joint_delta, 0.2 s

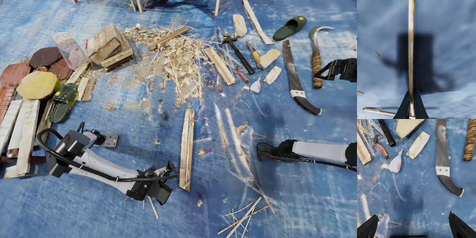R joints -14 78 98 -85 -6 -11, 273 -538 303, 45 1 -89, -2 -100 -2, 92. L joints -115 122 87 -56 1 -60, -168 139 13, -1 1 -100, -82 -58 0, 5. Camera -82 -2 722, 32 7 -94, 8 -100 -4

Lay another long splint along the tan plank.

L494509535472483492495
